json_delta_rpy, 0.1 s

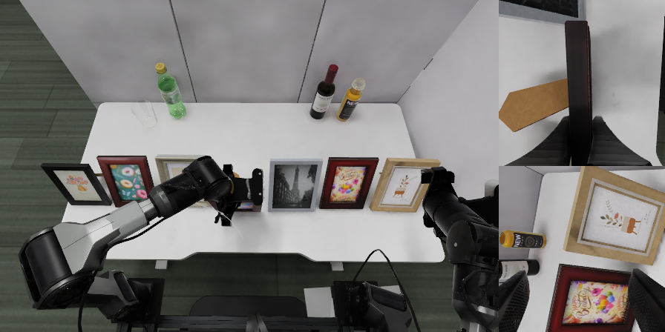R 229 -393 292, 69 -25 -68, -73 -23 -65, 71. L 228 44 190, 14 -14 -98, -99 -3 -14, 14. Camera 3 -5 848, 44 2 -90, 3 -100 -1

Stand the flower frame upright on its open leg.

{"right": {"grip": 0.74}, "left": {"position": {"x": 0.6, "y": -0.3, "z": -3.2}, "rotation": {"roll": 0.3, "pitch": 0.3, "yaw": -0.1}, "grip": 0.00}}
